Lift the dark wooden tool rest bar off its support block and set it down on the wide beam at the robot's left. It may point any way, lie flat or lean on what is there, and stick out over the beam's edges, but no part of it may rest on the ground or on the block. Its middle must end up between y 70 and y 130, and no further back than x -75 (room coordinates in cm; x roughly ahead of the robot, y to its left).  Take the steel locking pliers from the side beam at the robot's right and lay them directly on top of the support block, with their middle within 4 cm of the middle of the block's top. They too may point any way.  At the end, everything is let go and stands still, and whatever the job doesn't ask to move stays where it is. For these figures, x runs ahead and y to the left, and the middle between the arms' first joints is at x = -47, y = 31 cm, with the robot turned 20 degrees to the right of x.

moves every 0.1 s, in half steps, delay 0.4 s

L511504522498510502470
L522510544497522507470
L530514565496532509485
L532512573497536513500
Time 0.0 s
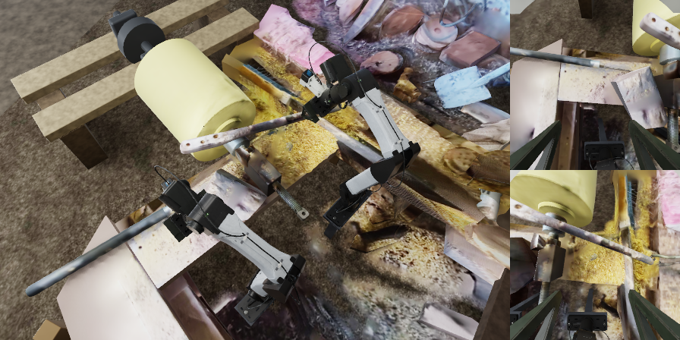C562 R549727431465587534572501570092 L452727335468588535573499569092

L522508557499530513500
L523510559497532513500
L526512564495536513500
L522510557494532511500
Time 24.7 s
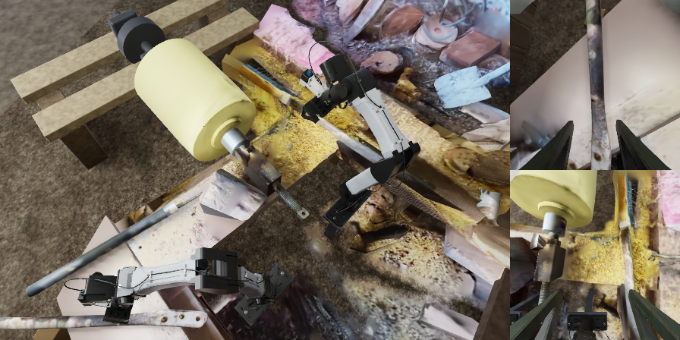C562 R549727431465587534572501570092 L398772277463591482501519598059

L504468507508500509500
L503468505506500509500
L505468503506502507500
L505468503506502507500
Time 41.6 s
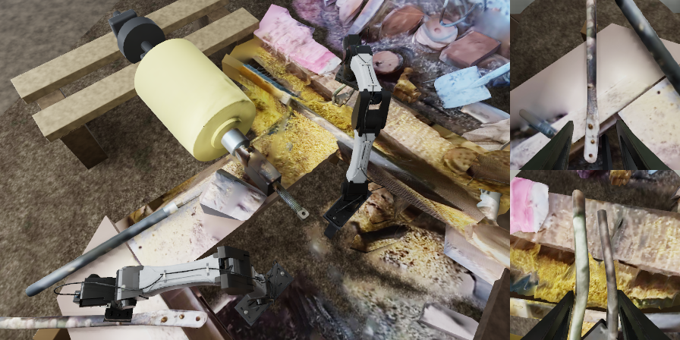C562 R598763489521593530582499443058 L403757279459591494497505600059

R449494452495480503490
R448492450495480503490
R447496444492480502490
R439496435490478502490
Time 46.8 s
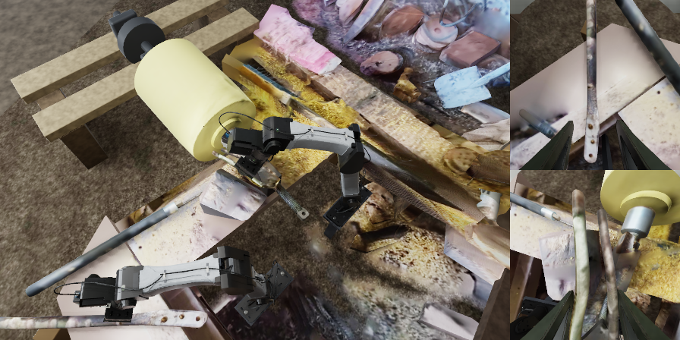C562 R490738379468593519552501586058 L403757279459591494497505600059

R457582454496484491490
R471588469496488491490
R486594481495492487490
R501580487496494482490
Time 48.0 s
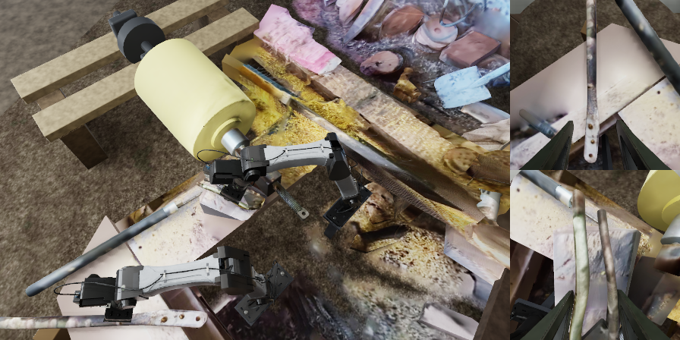C562 R479758368470595513540500592058 L403757279459591494497505600059

R507534492497498495490
R509530492496498493490
R509532492496498491490
R509532492496498491490
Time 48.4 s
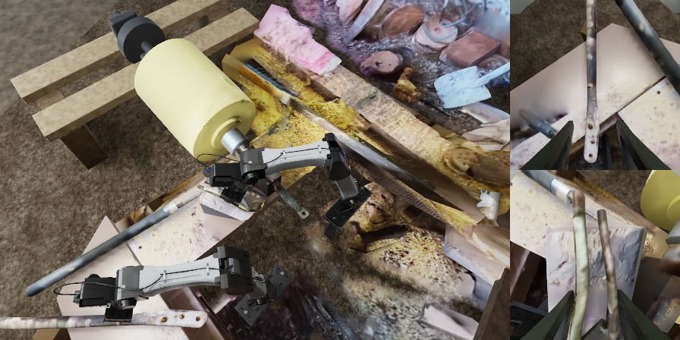C562 R479762368470595513540499592058 L403757279459591494497505600059

R509530492496498491490
R509532492496498491490
R509532492496498491490
R509530492496498491490
R509530492496498491490
R509532492496498491490
R509530492496498493490
R509532492496498491490
R509532492496498491490
R509532492496498491490
R509532492496498491490
R509532492496498491490
R509532492496498491490
R509530492496498491490
R509530492496498491490
R507528494498498492490
R507528494498498490490
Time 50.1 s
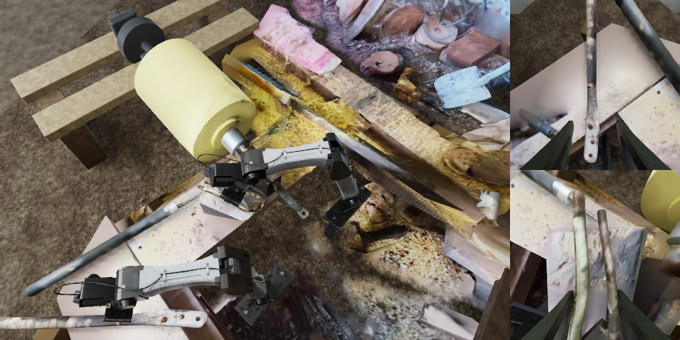C562 R479762368470594513540500592058 L403757279459591494497505600059

R507528494498498490490
R507528494498498490490
R507528494498498490490
R507528494498498490490
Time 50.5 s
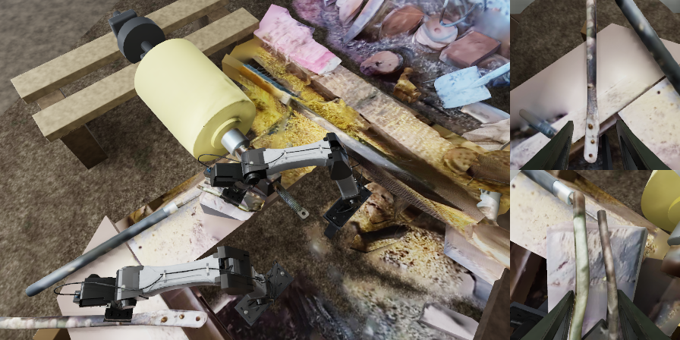C562 R479762368469594513540500592058 L403757279459591494497505600059

R507528494498498490490
R507528494498498490522
R507526494498498490522
R507526496498498492518
R503522497499500494500
R503522497500500492500
R503522497500500492500
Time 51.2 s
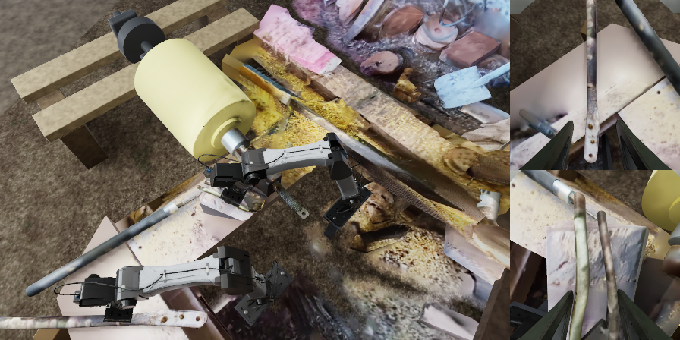C562 R479762368470594512539501592079 L403757279459591494497505600059

R506488499498500492500
R511456502498498492500
R507412505500500500500
R498376509502500510500
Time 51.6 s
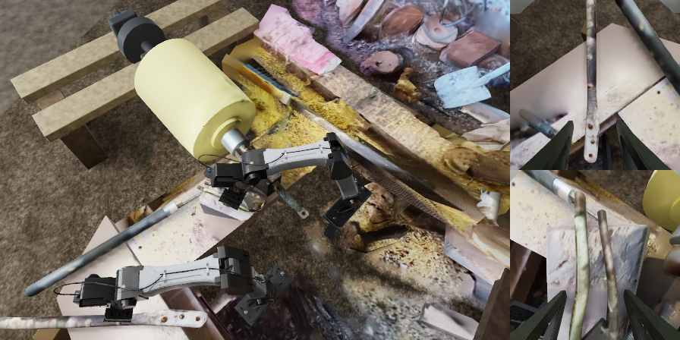C562 R479762368469594512539501592079 L403757279459591494497505600059

R516364515506504519500
R533372520507504525500
R559382528512508526500
R576364531513510534500
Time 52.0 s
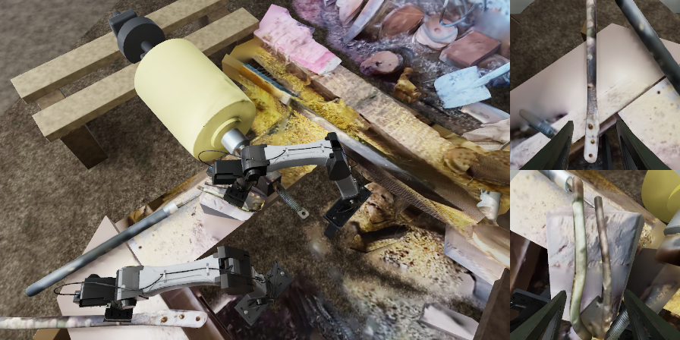C562 R485752367477597510538499592079 L403757279459591494497505600059

R557390527513508530500
R531436522510508518500
R508482519508508507500
R497500515506508501500
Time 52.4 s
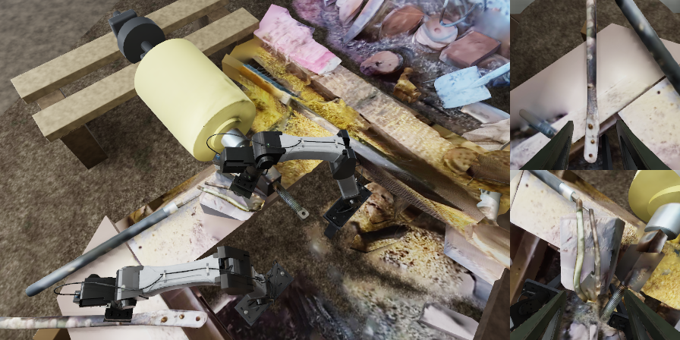C562 R493736368468594512538501592079 L403757279459591494497505600059

R497500513506508501500
R497496513507508503500
R497496513507508503500
R496496511505508503500
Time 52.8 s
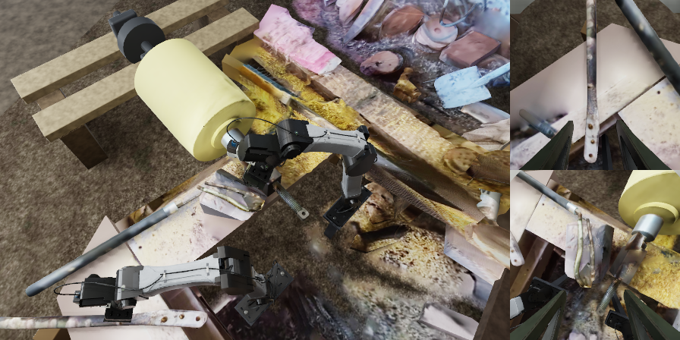C562 R497728370462591514539502592079 L403757279459591494497505600059

R496496511505506503500
R496496511504506501500
R496496511505506503500
R496494511505506503500
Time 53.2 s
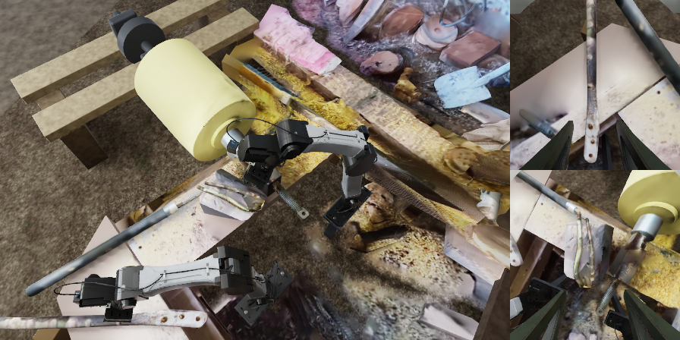C562 R497728370462591514539502592079 L403757279459591494497505600059

R496494511505506503500
R496494511505506503500
R496494511505506503500
R496494511505506503500
R496494511505506503500
R496494511505506503500
R496494509503506503500
R497494505
R497496503
R497496503
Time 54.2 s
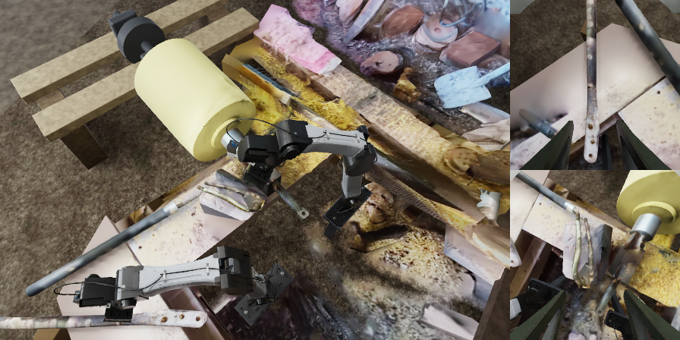C562 R497728371462591516540501592079 L403757279459591494497505600059

R497496503
R497496503
R497496503
R497496503
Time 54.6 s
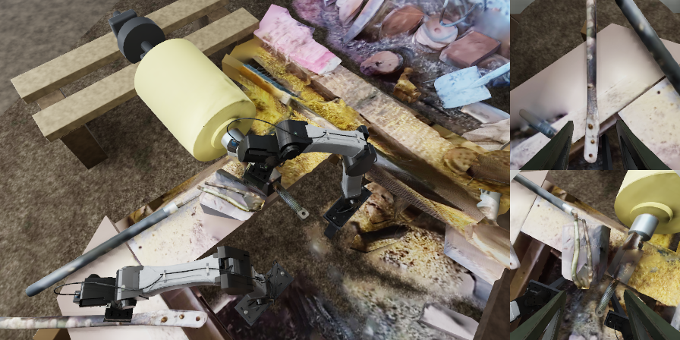C562 R497728371462591517541500591079 L403757279459591494497505600059

R496496501
R496496501
R498496500
R498496500
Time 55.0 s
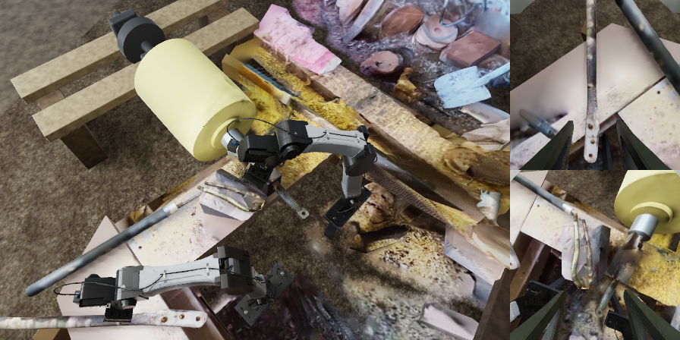C562 R497728371462591517541500591079 L403757279459591494497505600059

R498496500
R498496500
R496496501
R498496500
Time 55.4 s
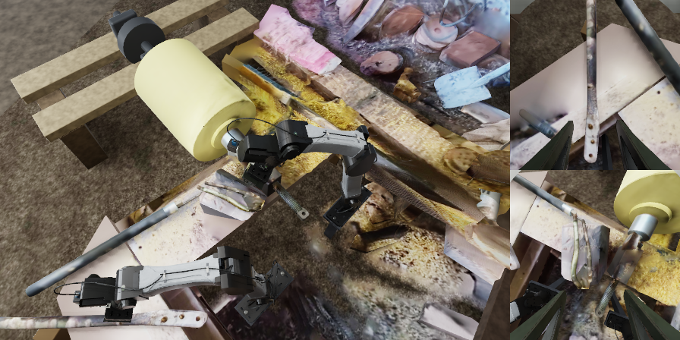C562 R497728371462591517542500591079 L403757279459591494497505600059

R498496498
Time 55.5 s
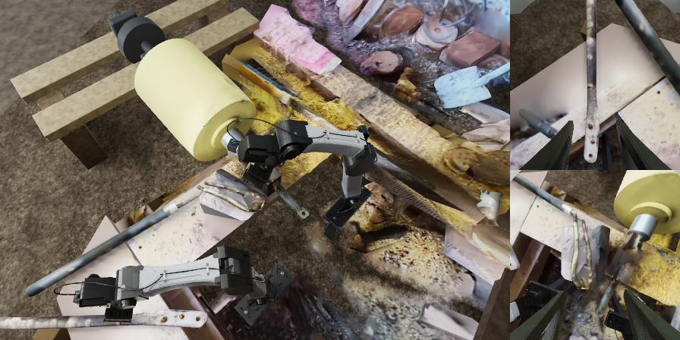C562 R497728371462591517542500591079 L403757279459591494497505600059

done
